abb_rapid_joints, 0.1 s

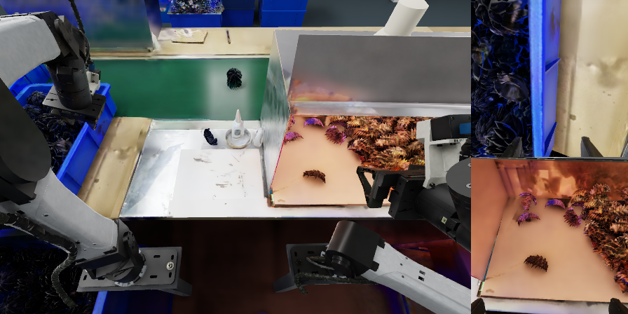R joints 54 8 52 -90 41 35, 108 -269 232, 84 4 -54, 3 -100 -1, 93. L joints 15 93 78 -62 -20 18, 309 373 152, 10 38 -92, 0 -92 -38, 45. Camera -80 8 551, 57 -3 -82, -3 -100 1
T_ROB_R: MoveAbsJ [53.8,8.3,52.2,-89.8,41.1,35.1], vmax, fine, tool0;
T_ROB_R: g_MoveTo 93.2;
T_ROB_L: MoveAbsJ [15.1,93.4,77.7,-62.3,-19.9,18.2], vmax, fine, tool0;
T_ROB_L: g_MoveTo 44.6;

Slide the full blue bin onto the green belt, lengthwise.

T_ROB_L: MoveAbsJ [15.5,95.2,76.2,-61.3,-23.7,19.0], vmax, fine, tool0;
